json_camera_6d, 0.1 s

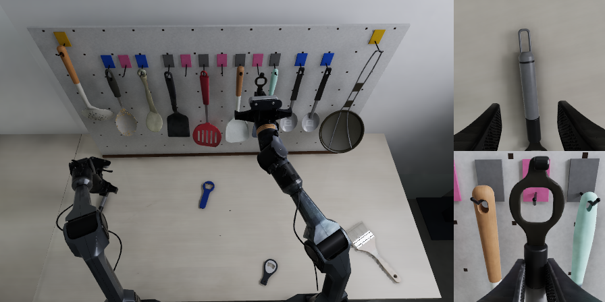R 98 -164 944, -9 -80 60, 100 -6 7, 16. L -485 155 1206, -9 45 89, 97 25 -3, 44. Camera 1181, 1 -54 -84
{"right": {"position": [0.098, -0.164, 0.944], "rotation": [0.018, -0.600, -0.799, 0.996, -0.059, 0.067], "gripper": 0.016}, "left": {"position": [-0.485, 0.155, 1.206], "rotation": [0.233, -0.856, 0.462, 0.968, 0.248, -0.029], "gripper": 0.044}}

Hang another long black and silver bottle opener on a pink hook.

{"right": {"position": [0.095, -0.165, 0.946], "rotation": [0.015, -0.597, -0.802, 0.995, -0.067, 0.068], "gripper": 0.000}, "left": {"position": [-0.482, 0.160, 1.212], "rotation": [0.233, -0.848, 0.476, 0.970, 0.237, -0.052], "gripper": 0.044}}
